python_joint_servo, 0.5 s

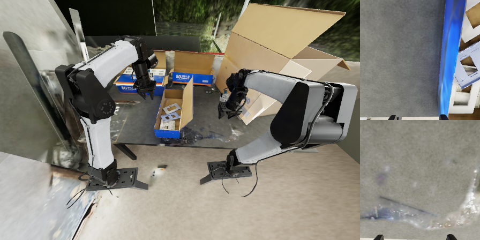R joints -4 87 67 -71 0 -1, 253 -303 112, -1 0 -100, -6 -100 0, 54. L joints -24 121 125 -93 0 -16, 365 124 175, 0 0 -100, -13 -99 0, 37. Camera -86 -3 559, 59 -8 -80, -8 -100 4
right.servo_j([-0.075, 1.515, 1.169, -1.239, 0.006, -0.018])
right.gripper.move(0.054)
left.servo_j([-0.416, 2.112, 2.178, -1.631, -0.001, -0.286])
left.gripper.move(0.037)

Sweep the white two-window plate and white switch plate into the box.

finish()
